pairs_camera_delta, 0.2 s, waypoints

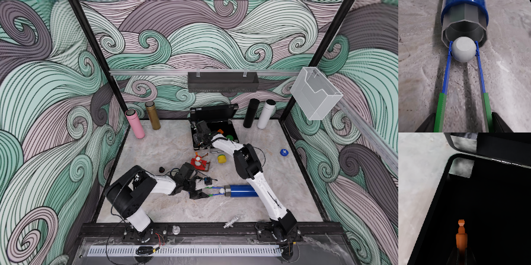R -5 26 1089, -27 -3 96, 92 -29 25, 8. L 39 308 846, 78 41 48, 1 76 -66, 53. Camera 876, -1 -65 -76

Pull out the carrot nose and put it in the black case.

R: position x=+0 y=-1 z=-2 rotation rx=+0.1 ry=-0.4 rz=+0.1 grip=-8 | L: position x=+3 y=+0 z=-1 rotation rx=+0.4 ry=-0.5 rz=+0.3 grip=-10
